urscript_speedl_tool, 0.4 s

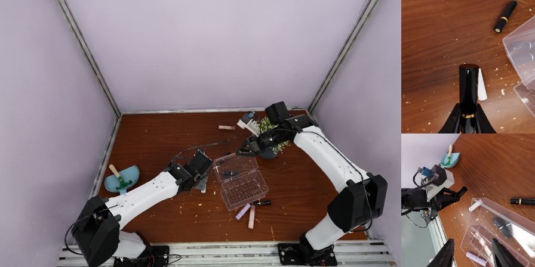R 135 637 428, -78 63 2, 46 55 70, 44. L -36 759 378, 11 87 48, 96 2 -27, 18. Camera 868, -2 78 63, 100 2 0

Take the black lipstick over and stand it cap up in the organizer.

speedl(in_tool([0.049, -0.027, 0.059, 0.32, -0.25, 0.04]), a=5) # right
rq_move(132) # right
speedl(in_tool([0.028, 0.059, -0.039, -0.18, 0.32, 0.46]), a=5) # left
rq_move(255) # left
